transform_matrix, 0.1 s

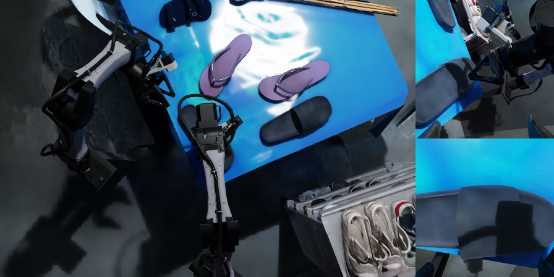R 325 17 96, 3 -2 -100, -21 -98 1, 92. L 343 201 163, 2 -97 -23, -50 -21 84, 79. Camera 264 -24 1331, 5 5 -100, 64 -77 0
right matrix: 0.977 -0.210 0.029 0.325 -0.210 -0.978 -0.019 0.017 0.033 0.012 -0.999 0.096; gripper: 0.092
left matrix: 0.868 -0.497 0.019 0.343 -0.097 -0.207 -0.973 0.201 0.487 0.843 -0.228 0.163; gripper: 0.079

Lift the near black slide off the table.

right matrix: 0.979 -0.203 -0.016 0.328 -0.203 -0.979 -0.015 0.010 -0.013 0.018 -1.000 0.050
left matrix: 0.868 -0.496 0.019 0.343 -0.097 -0.207 -0.974 0.201 0.487 0.843 -0.228 0.163; gripper: 0.078
